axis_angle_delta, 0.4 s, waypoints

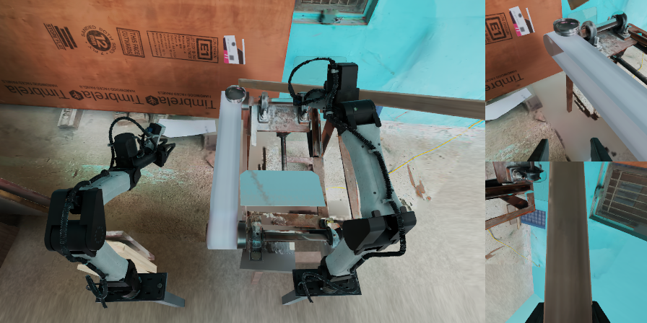R 461 -317 1237, 79 -30 -54, 58 8 81, 34. L 459 219 999, 75 -53 -40, -57 -82 1, 34. Camera -104 -21 1804, 51 -3 -86, -3 -100 2

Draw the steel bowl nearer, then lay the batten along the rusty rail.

right position: 2.4 1.9 -2.3; rotation: -0.12 0.81 0.58 3.4; gripper: 0.0
left position: 0.1 0.0 0.1; rotation: 0.00 -1.00 -0.02 0.2; gripper: 3.4
